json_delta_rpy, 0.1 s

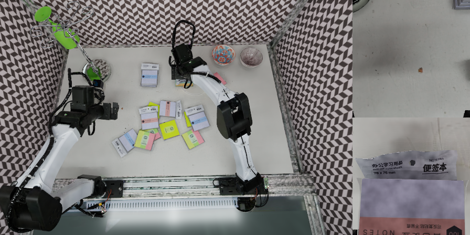R 522 -82 76, 50 -2 -86, -3 -100 1, 94. L 327 265 137, 55 -7 -83, -13 -99 0, 94. Camera 3 -25 891, 34 0 -94, -2 -100 0

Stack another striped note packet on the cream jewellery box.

{"right": {"position": {"x": -1.1, "y": 0.0, "z": 5.8}, "grip": 1.00}, "left": {"grip": 1.00}}
